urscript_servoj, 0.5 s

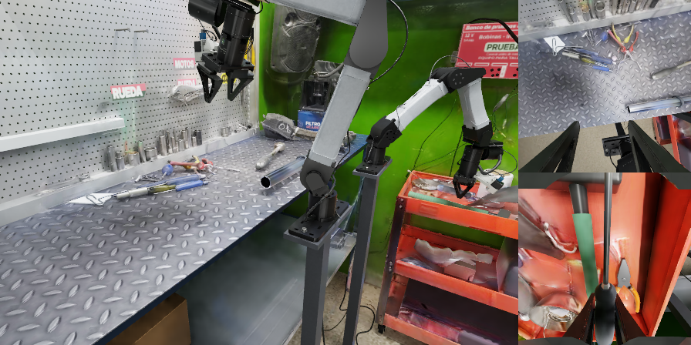R joints -137 138 76 -27 -2 51, -277 -495 -143, 2 -3 -100, 14 99 -3, 25. L joints 20 73 88 -84 12 28, 247 283 268, 41 -7 -91, -17 -99 0, 65. Camera -231 826 352, 53 -77 -36, -83 -56 0
servoj([-2.3884, 2.4167, 1.3183, -0.4693, -0.0383, 0.8871]) # right
rq_move(186) # right
servoj([0.3520, 1.2726, 1.5443, -1.4669, 0.2035, 0.4808]) # left
rq_move(76) # left

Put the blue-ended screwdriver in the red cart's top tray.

servoj([-2.3810, 2.5798, 1.3595, -0.3912, -0.0031, 0.9049]) # right
rq_move(223) # right
rq_move(75) # left
